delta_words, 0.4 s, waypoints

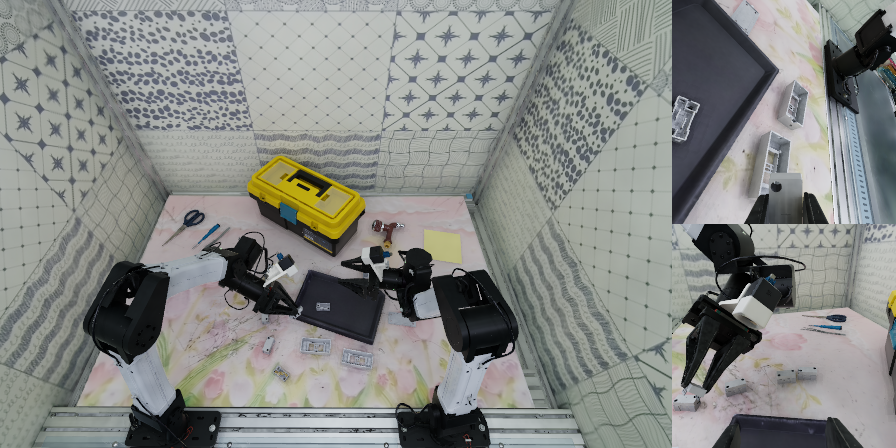R 24 730 433, -99 1 15, 16 2 99, 48. L -110 777 356, 86 41 -32, 6 -69 -72, 20. Camera 886, 0 77 63, 100 0 0

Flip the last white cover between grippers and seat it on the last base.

R right 0 close 1 L left 17 down 17 near 43 tipaway 10 cw 17 tipleft 10 close 12
